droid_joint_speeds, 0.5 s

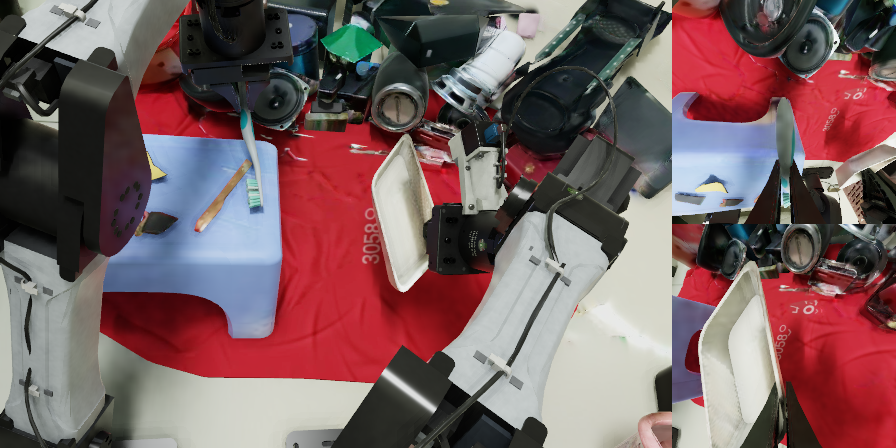R joints -41 59 41 -53 -33 -37, 215 -217 122, 56 25 -79, 11 -97 -22, 8. L joints -24 114 116 -91 6 -27, 335 -13 189, -2 -11 -99, 6 -99 10, 10. Camera -117 -3 711, 50 -15 -85, -8 -99 13

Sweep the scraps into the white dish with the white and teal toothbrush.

[0.63, -0.34, -0.18, 0.16, 0.28, 0.66, 1.00, 0.24, -0.06, -0.08, -0.01, 0.03, 0.25, 1.00]
